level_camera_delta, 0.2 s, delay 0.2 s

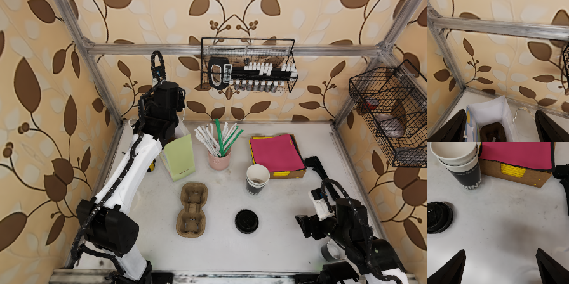R 321 742 280, -22 72 66, 95 0 32, 84. L -173 496 600, -27 29 92, 96 -1 28, 78. Camera 887, 0 78 62, 100 0 0

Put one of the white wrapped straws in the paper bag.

R500500500500500500499 L514496455484480495501
